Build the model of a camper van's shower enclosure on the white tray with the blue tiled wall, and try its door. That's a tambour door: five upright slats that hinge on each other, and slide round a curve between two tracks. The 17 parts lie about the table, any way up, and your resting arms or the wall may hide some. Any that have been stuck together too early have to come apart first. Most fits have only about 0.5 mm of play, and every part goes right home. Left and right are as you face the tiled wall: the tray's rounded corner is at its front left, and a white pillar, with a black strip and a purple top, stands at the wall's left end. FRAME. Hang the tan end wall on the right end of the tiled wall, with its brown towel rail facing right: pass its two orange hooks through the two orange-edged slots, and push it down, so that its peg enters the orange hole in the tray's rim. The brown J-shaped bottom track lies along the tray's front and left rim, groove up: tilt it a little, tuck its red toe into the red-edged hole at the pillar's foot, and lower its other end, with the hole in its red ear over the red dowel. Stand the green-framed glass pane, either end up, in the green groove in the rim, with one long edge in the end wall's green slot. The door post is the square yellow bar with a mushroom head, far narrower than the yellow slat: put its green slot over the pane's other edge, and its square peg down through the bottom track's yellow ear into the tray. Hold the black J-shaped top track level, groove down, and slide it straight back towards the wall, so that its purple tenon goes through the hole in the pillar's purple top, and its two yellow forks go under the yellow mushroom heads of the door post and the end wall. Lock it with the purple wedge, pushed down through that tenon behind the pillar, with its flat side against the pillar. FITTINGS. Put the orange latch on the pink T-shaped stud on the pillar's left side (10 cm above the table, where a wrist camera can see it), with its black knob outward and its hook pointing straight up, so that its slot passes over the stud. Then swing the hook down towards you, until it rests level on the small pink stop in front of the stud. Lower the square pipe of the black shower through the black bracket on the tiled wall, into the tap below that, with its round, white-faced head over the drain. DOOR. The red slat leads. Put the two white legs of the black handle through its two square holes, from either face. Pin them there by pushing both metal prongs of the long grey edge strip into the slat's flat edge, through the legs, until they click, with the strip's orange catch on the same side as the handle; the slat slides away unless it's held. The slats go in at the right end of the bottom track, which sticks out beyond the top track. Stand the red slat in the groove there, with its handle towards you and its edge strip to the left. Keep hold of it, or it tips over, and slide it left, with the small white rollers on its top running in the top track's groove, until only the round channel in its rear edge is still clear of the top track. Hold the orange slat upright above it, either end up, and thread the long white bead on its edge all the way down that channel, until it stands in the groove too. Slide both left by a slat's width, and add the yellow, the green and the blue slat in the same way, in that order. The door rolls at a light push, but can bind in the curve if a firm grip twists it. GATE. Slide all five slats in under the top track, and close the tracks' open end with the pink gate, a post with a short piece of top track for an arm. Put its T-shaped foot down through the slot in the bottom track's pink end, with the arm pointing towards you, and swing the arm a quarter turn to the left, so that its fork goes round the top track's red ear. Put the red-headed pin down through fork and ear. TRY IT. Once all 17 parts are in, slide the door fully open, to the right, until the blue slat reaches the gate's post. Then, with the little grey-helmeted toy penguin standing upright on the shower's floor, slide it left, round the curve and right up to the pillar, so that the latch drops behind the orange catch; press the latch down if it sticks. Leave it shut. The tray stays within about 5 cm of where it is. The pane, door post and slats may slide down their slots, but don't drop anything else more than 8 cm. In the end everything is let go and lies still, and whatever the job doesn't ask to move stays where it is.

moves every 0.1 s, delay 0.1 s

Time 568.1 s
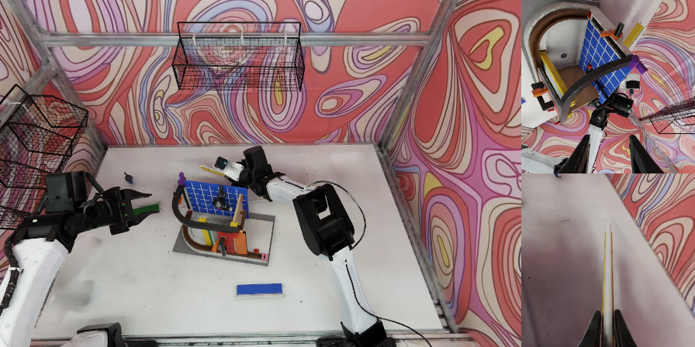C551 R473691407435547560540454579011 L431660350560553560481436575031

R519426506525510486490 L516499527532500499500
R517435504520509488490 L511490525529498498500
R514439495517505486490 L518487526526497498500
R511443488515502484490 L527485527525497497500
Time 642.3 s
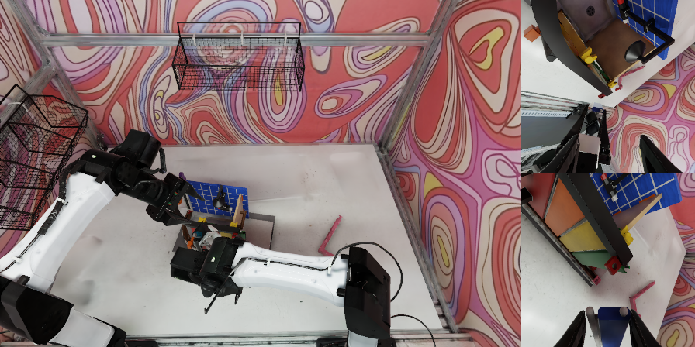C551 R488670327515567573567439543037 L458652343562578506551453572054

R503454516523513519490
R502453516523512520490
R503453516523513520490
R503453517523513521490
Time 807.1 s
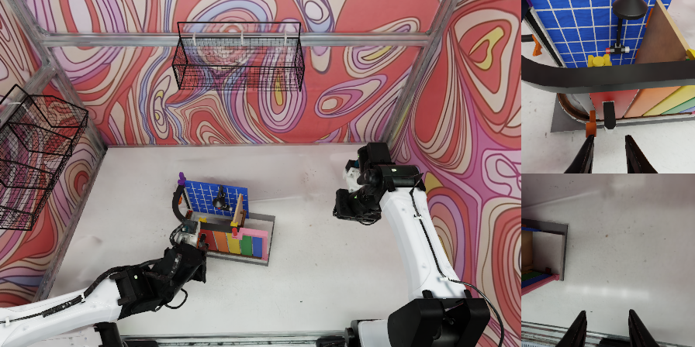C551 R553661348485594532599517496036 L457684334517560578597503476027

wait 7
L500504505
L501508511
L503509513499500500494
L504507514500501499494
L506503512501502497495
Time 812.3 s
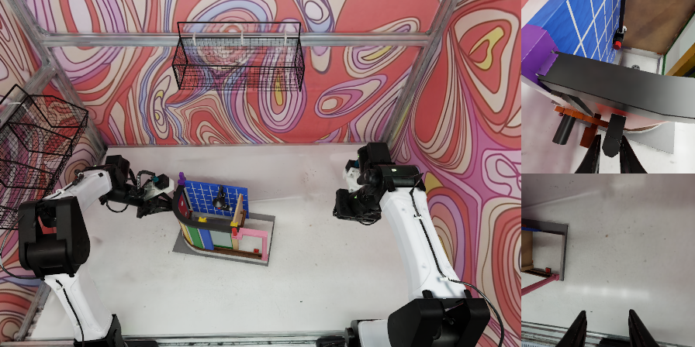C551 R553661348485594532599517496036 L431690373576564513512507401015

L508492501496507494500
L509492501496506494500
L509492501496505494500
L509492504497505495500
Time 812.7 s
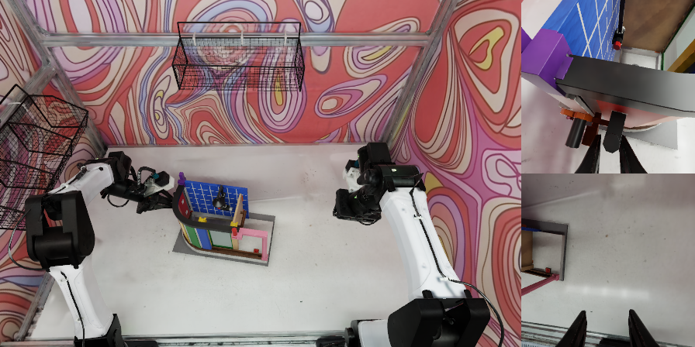C551 R553661348485594532599517496036 L431690374577563508507504400015

L508492504498503495500
L508492503499502495500
L508491503501501495500
L508491503501501495500
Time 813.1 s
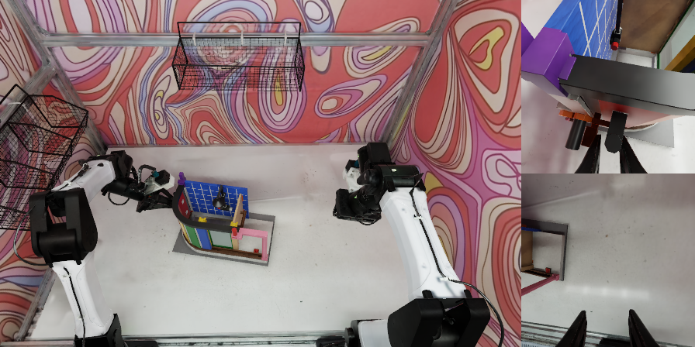C551 R553661348485594532599517496036 L431690374577563505505502400015

L508491503501501495500
L508491503501501495500
L508492503501501495500
L507492503501501496500
L507492503501501496500
L506493503502500496500
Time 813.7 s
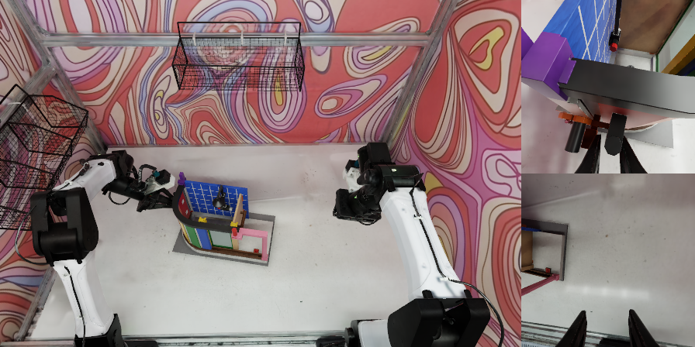C551 R553661348485594532599517496036 L432690374578563504504501400015

L504493503502500496500
L504494503502500496500
L504494503502499496500
L504494503502499497500
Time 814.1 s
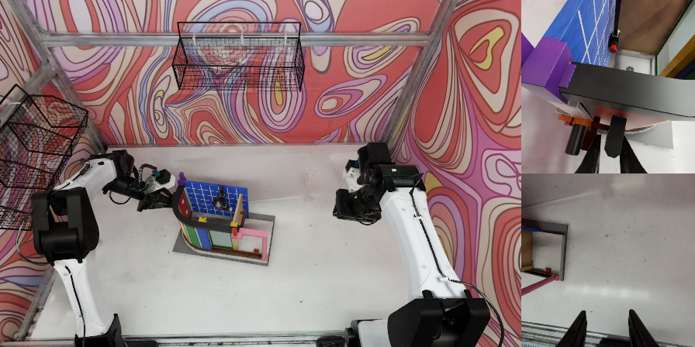C551 R553661348485594532599517496036 L432690374578562503504501400015

L504494503502499497500
L503494503502499497500
L503495503502499497500
L503495503502500497500
L503495503502499497500
L503495503502499497500
L503495503502500497500
L503495503502500497500
L503495503502500497500
L502495501502499497505
L501495499502498497505
L496492498502498498500
L490491497
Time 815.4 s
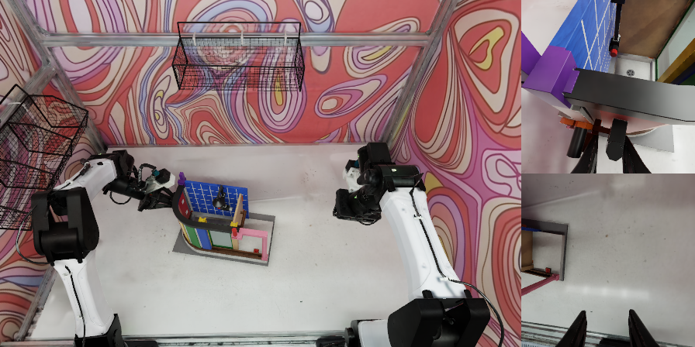C551 R553661348485594532599517496036 L433689375580560504504501400019

L481486497
L476480496
L467473495501499502511
L460470494500499504511
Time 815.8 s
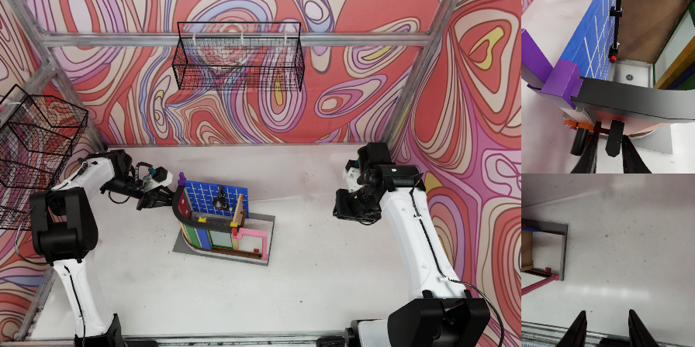C551 R553661348485594532599517496036 L429681377583555508505508400027

L466483491498499505506
L477501482492501507500
L487517475486502508500
L489520476486502509500
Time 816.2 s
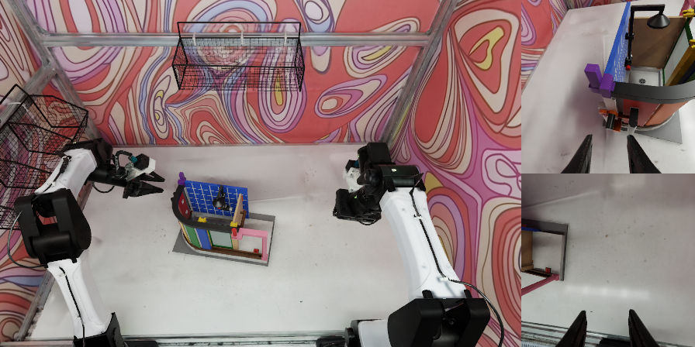C551 R553661348485594532599517496036 L425674379584552514507515401030

L489520478486502509500
L488521479487501509500
L489520480487501510500
L488520483489501510500
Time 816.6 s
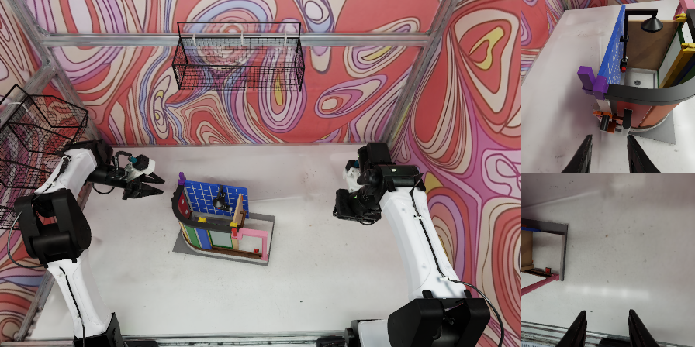C551 R553661348485594532599517496036 L425675376584553511506510401030

L489518486491501509500
L490515490494501508500
L492512494496501507500
L495509497498501505500
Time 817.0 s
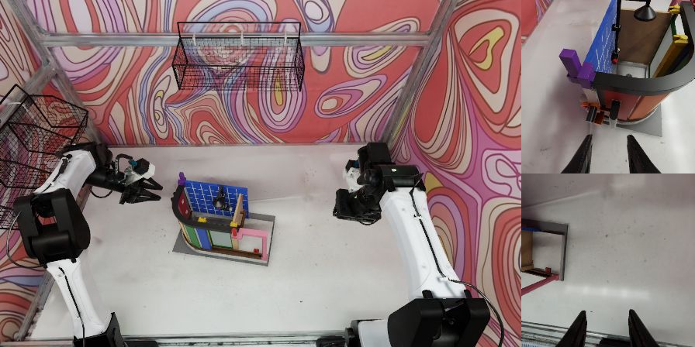C551 R553661348485594532599517496036 L423678374581558507505504400030

L497505499499501503500
L499502500
hold
L501498502
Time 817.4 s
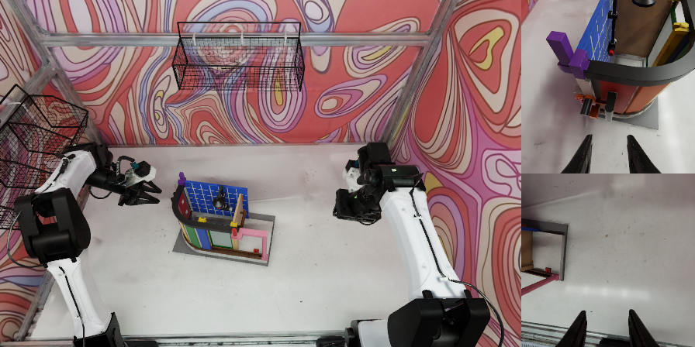C551 R553661348485594532599517496036 L422679373580560505504503400030

L501498502
L501498502
L501498502
L501498502
L501498502
L501498502
L501498502
L505490497499498504500
L509484493497496508500
L512473487496492514507
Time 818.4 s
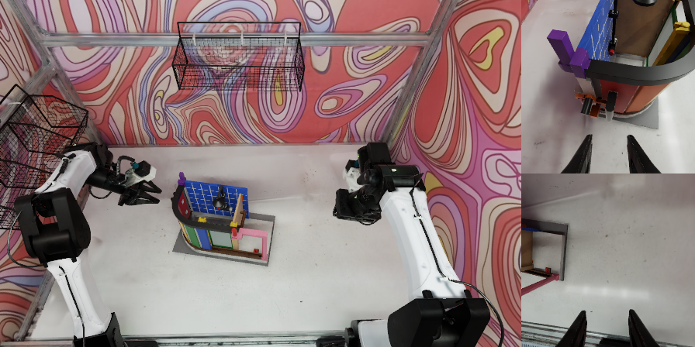C551 R553661348485594532599517496036 L423679373578562505506500400032

L514463482496489519507
L512457479497485521507
L507460479497481521500
L503466480497478519500
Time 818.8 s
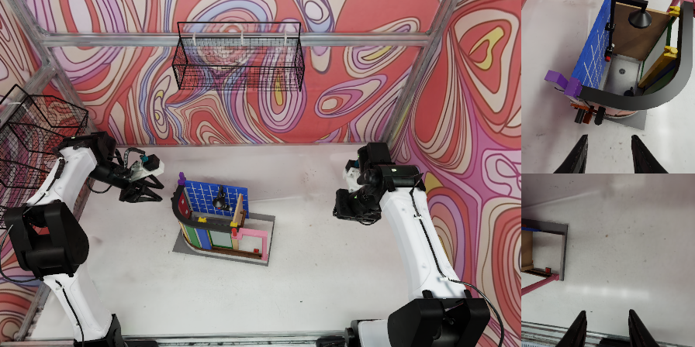C551 R553661348485594532599517496036 L428666368567574510514501401040

L501470481498475518500
L498481488499480513500
L496490495500486509500
L494499501500491505500
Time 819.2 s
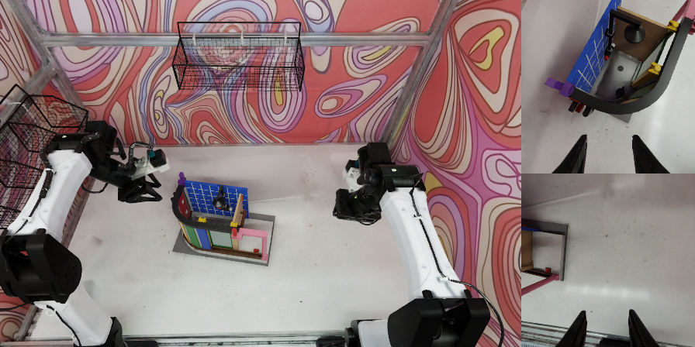C551 R553661348485594532599517496036 L431658362554582518530501405040

L494503504500494504500
L496502503502496503500
L497501503502497502500
L498500502502498502500
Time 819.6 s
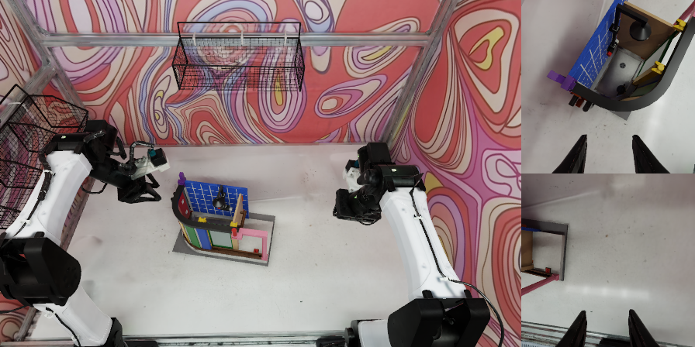C551 R553661348485594532599517496036 L429660363551584518534500406040

L499496502503499501500
L500495501503500501500
L500496499
L500497498
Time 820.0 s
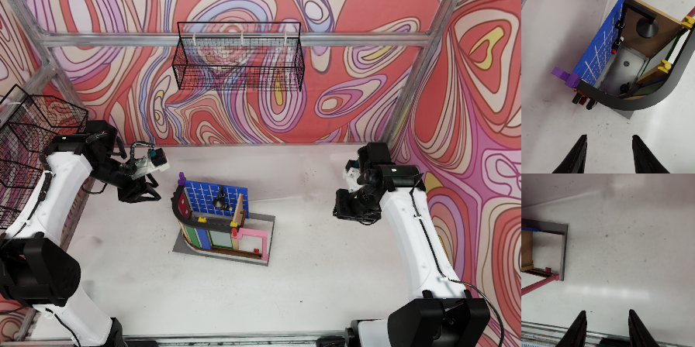C551 R553661348485594532599517496036 L429659363550584521535502406040

hold
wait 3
R498501500500499500500 L499502498497496500500
R495502500499499501500 L498502495495492500500
R495502500 L495503492492486501500
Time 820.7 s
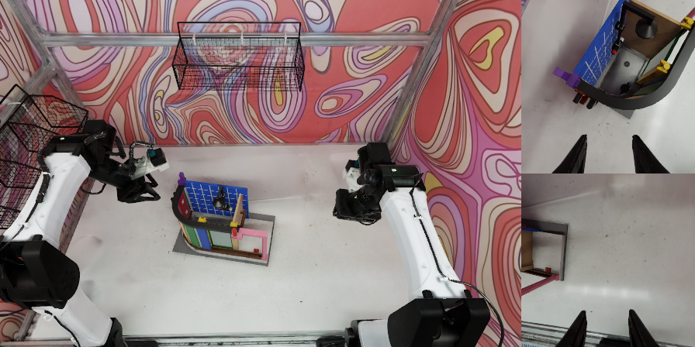C551 R553661348485594532599517496036 L429659362550584520537501407040

R495502500 L493502491491481501500
R497502500 L492501491491478502500
R497502500 L491501491491476502500
R497502500 L491502493491475502500
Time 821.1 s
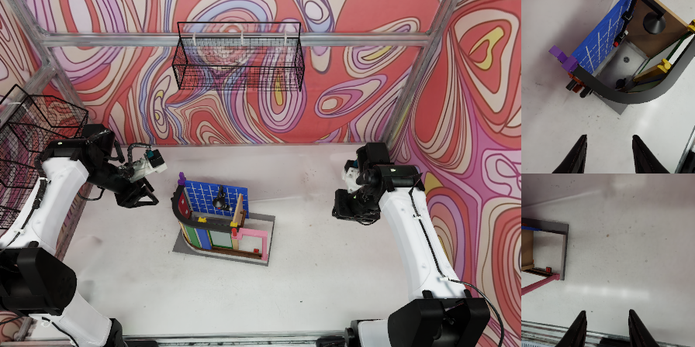C551 R553661347485594532599517497036 L427660359544587521553493416040

R497502500 L491502493491475501500
R498502500 L491503494492474501500
L491503494492474501500
L491503494493474501500
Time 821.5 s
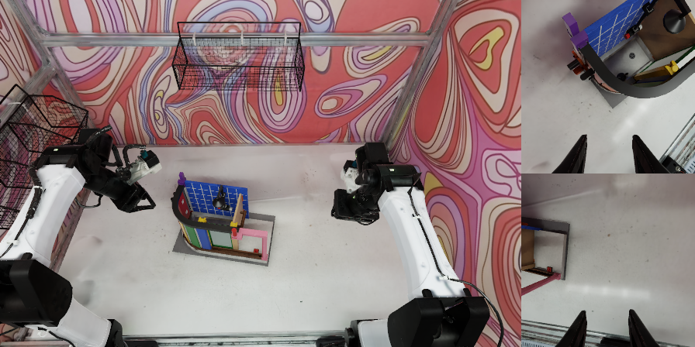C551 R552662348485594531598517497036 L424661355538590523572487431040

L491502494493474501500
L491503494494474501500
L490502494494473501500
L490503495495473501500
